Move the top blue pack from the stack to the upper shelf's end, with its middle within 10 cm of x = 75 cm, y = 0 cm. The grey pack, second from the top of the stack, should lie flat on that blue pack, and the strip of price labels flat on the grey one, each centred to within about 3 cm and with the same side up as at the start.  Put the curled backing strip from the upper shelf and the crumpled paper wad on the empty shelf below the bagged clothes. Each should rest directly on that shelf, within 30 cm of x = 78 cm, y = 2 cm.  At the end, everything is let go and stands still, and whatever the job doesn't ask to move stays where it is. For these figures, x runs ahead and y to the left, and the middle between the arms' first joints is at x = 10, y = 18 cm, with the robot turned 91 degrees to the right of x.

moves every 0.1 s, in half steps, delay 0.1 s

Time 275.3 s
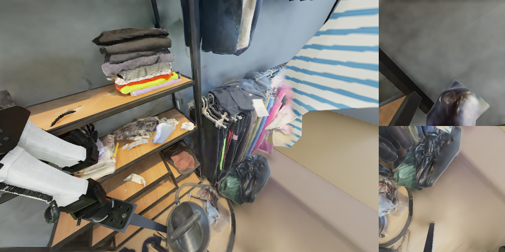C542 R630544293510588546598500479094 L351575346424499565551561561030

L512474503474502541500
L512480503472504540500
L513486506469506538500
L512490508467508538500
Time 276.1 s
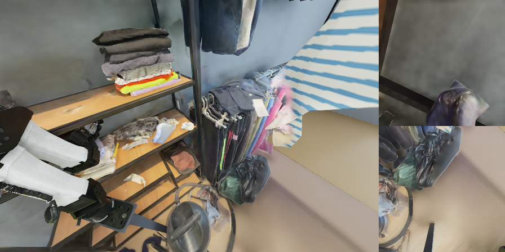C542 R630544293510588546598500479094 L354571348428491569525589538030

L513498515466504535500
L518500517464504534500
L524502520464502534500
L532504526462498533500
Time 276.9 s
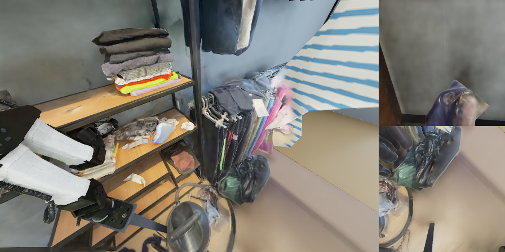C542 R630544293510588546598500479094 L363573353432493573494600504030

L553502505479476517500
L555502495488474507500
L550502473503476495504
L548504458512478484500
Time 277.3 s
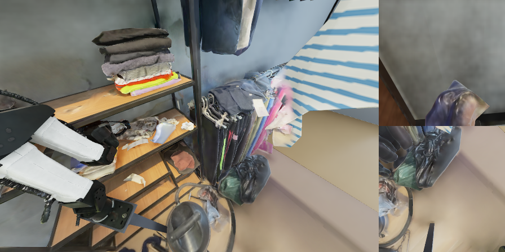C542 R630544293510588546598500479094 L376576354429496570486599492030

L542506442515482478500
L541506431516484474500
L541498426512490475500
L542500429503496475500
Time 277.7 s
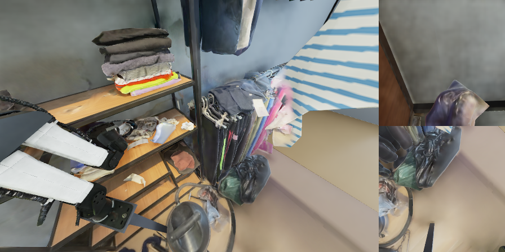C542 R630544293510588546598500479094 L386575348426497567495600499029

L538502427492504479500
L535510426483510483500
L533526425474518490500
L534538427467524496500
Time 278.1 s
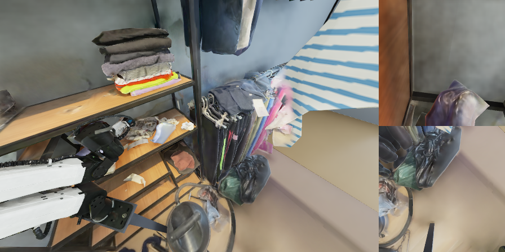C542 R630544293510588546598500479094 L394567337431499572511599512029

L524538445468520503500
L519526445473522501500
L514512447478520499500
L509506451481516498500
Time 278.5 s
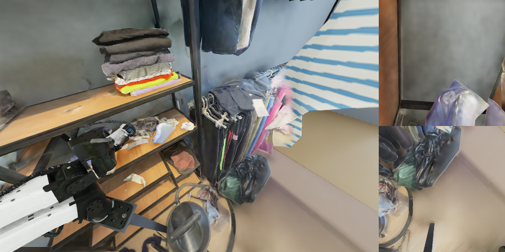C542 R630544293510588546598500479094 L400569329443507582518598504029

L500510462481508502500
L492508465485504504500
L487502465488502503500
L489492466493502501500
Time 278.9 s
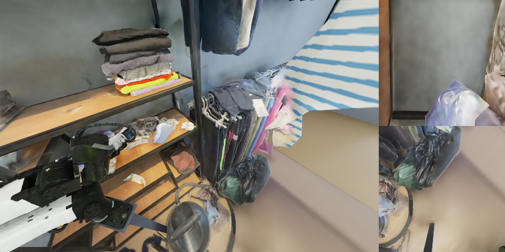C542 R630544293510588546598500479094 L404571325452514587520598495029

L487486467496502500500
L481490469496500500500
L481490469496500503500
L480488471496498505500
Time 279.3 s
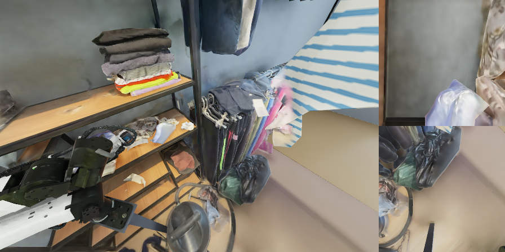C542 R630544293510588546598500479094 L406571322459518589525597492029

L480486477497496507500
L472484480500492509500
L469482486503492508500
L473478487505492509500
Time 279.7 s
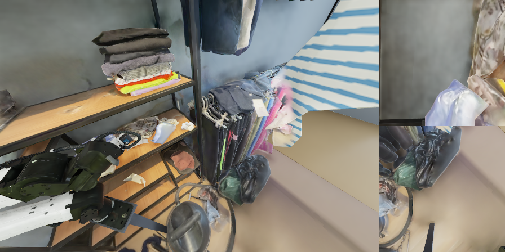C542 R630544293510588546598500479094 L407572321461521590526596489029

L476476491504494511500
L476476491504494511500
L478478490501494512500
L482486492499496513500
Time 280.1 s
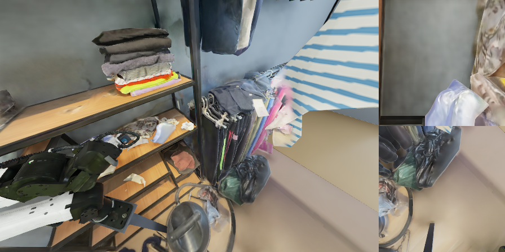C542 R630544293510588546598500479094 L406571320460520589528596491029

L485496493497498512500
L491506496496500509500
L495506497497500507500
L498506499497500505500
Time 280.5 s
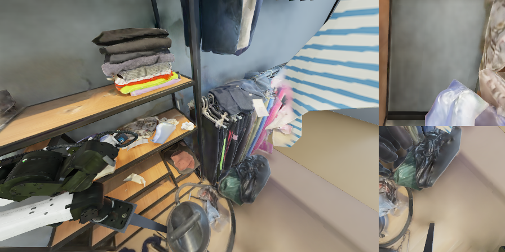C542 R630544293510588546598500479094 L404568319458518589525596493029

L500506500
L500506500
L500506500
L500506500
